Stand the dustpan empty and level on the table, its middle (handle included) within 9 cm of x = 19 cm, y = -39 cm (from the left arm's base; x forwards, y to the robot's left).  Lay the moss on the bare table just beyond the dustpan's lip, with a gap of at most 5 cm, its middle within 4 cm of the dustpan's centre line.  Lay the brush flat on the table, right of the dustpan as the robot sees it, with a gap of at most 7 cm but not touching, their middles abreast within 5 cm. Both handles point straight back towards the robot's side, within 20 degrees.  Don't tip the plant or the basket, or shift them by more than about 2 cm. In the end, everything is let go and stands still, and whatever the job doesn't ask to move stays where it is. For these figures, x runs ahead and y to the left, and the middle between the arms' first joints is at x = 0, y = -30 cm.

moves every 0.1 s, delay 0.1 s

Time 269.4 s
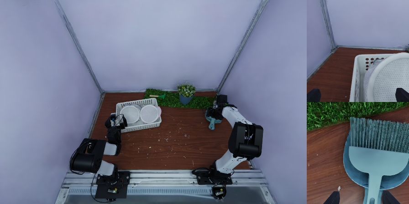C550 R603702386509593536595503468052 L426687375477505597597504523093

R505515486474507509494
R503512485477506508500
R500509484483505507500
R500508485485504506494
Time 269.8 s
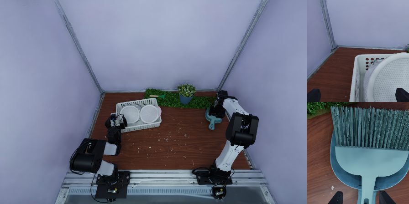C550 R606705387506598519593502463047 L426687375477505597597504523093

R501507487485504506494
R503507492485505506500
R503508491484505506500
R501507488486504505500
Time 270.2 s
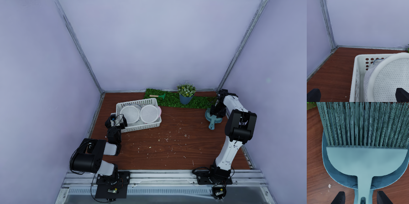C550 R608706386503600508592501460041 L426687375477505597597504523093

R498505487489503504500
R496503487492502504500
R496502490494502503500
R497502493496502502500
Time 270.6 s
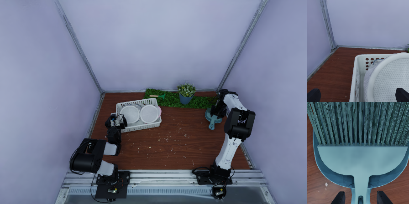C550 R608707385501600501591500459041 L426687375477505597597504523093

R497502494496502502500
R498503495497501502500
R498502497498501502500
R499501498
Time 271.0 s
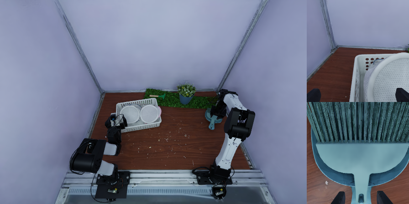C550 R608708384499600499591500458041 L426687375477505597597504523093

hold
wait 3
R501507500
R501513500
R501518499
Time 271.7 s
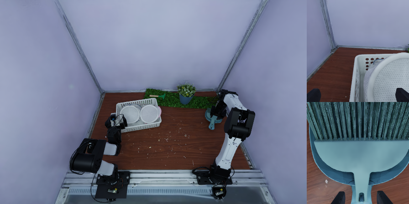C550 R608708384498600498590501457041 L426687375477505597597504523093

R500520498
R501518499
R501516499
R501514499
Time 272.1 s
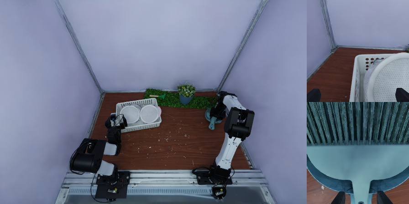C550 R608712383498600498590501457041 L426687375477505597597504523093

R500514499
R500514499
R499513499
R499511498
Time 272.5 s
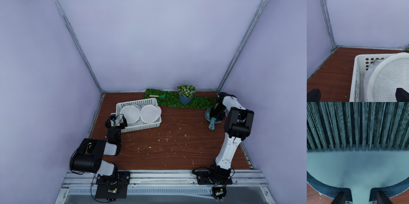C550 R608715384498600499590501457041 L426687375477505597597504523093

R499508498
R499507498499499500495
R499507497499499500495
R499507497499499500494
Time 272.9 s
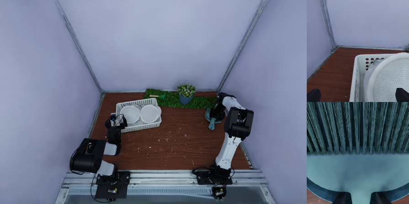C550 R608715384498600499590501457038 L426687375477505597597504523093

R499505497499499500494
R500503499499499500494
R500501500500499499494
R500500500500500499494
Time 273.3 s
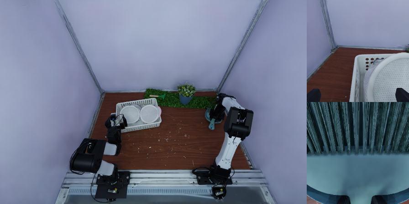C550 R608717383498600498590501457029 L426687375477505597597504523093

R500500500500500499494
R501499499500500500494
R501499499500500500495
R500499500500500500495
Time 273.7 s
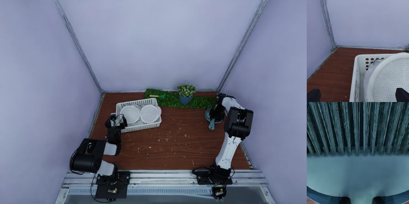C550 R608717383498600498590501457027 L426687375477505597597504523093

R500499500500500500507
hold
hold
hold
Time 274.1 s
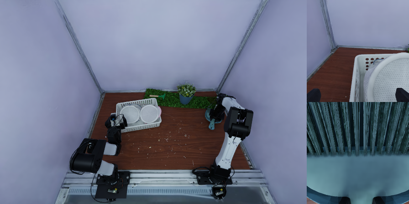C550 R608717383498600498590501457027 L426687375477505597597504523093

R499486500
R500473500
R492461487501498500500
R485452475501496499500
R479460462501493499500
R475471458502490499500
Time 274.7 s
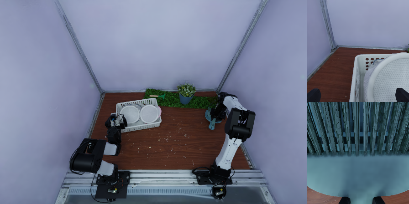C550 R606710379498600497590501457027 L426687375477505597597504523093

R474487458501488500500
R483494474501491500500
R484495479503491500500
R483494478505490499500
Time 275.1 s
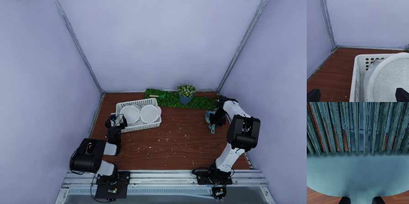C550 R600707365498600494594500466027 L426687375477505597597504523093

R478494469504488499500
R484490480505491499500
R485492482505491499500
R483495478504491499500
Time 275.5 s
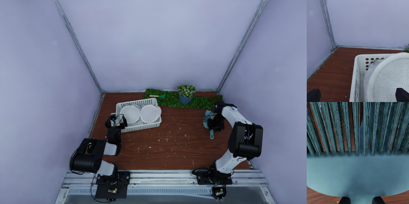C550 R594707355498600495597500475027 L426687375477505597597504523093

R478498468503489500500
R484494478504492500500
R485494479504492500500
R483496475503491500500
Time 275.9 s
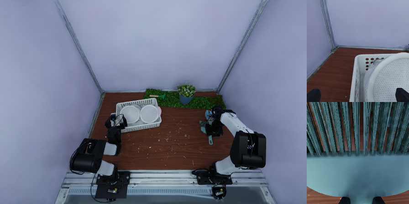C550 R589707346499600496599500483027 L426687375477505597597504523093

R478499466502489500500
R484497476503492500500
R486504479503493500500
R487511479501493500500
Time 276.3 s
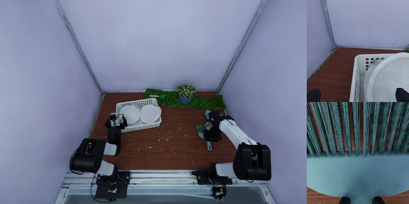C550 R583708336499600497600500492027 L426687375477505597597504523093

R485515477501493500500
R490515488503496500500
R495514500505499500500
R498514506505501500500
